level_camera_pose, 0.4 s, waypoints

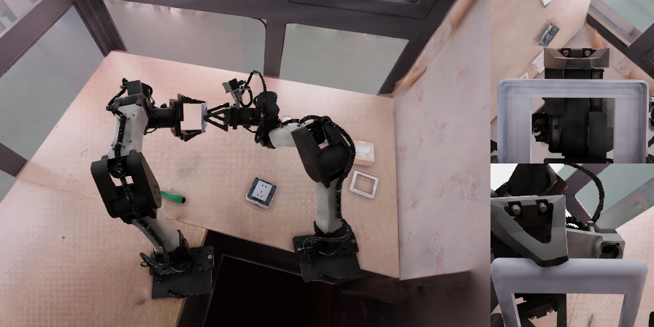R -128 632 521, -100 -9 0, -5 64 76, 93. L -151 623 506, 88 35 31, 7 -76 65, 86. Camera 865, -2 88 48, 100 2 0
R468658380400491500495564576093 L462656377588535531507424565086

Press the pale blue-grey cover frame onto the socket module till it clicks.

R467658379400491499493564576094 L462656377588535531508424565044
